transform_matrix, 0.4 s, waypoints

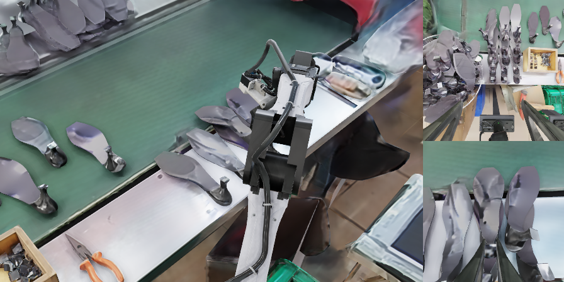R 356 -680 85, 57 -2 -82, -5 -100 -1, 15. L 273 272 339, 49 -1 -87, 1 -100 2, 92. Camera -192 16 878, 51 -51 -69, -69 -72 1
right matrix: 0.822 -0.047 0.568 0.356 -0.041 -0.999 -0.022 -0.680 0.568 -0.005 -0.823 0.085; gripper: 0.015
left matrix: 0.872 0.008 0.489 0.273 0.015 -1.000 -0.010 0.272 0.489 0.016 -0.872 0.339; gripper: 0.092

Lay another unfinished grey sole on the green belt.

right matrix: 0.785 -0.046 0.618 0.448 -0.001 -0.997 -0.073 -0.611 0.620 0.057 -0.783 0.142; gripper: 0.000
left matrix: 0.872 0.009 0.490 0.273 0.015 -1.000 -0.010 0.272 0.489 0.016 -0.872 0.339
